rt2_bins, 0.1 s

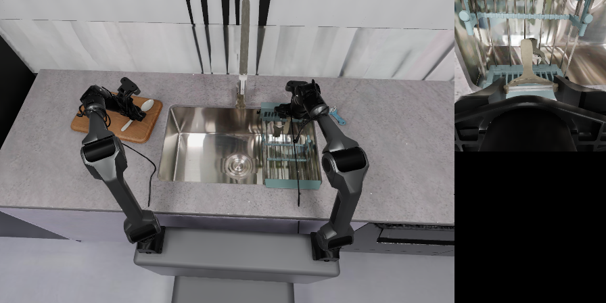R 448 -193 315, 31 10 -95, -5 100 9, 59. L 454 406 307, 40 -31 -86, 62 78 0, 42. Camera -193 18 1177, 48 3 -87, 4 -100 -1

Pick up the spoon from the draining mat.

0 128 128 125 128 128 127 201 129 131 128 127 128 130 127
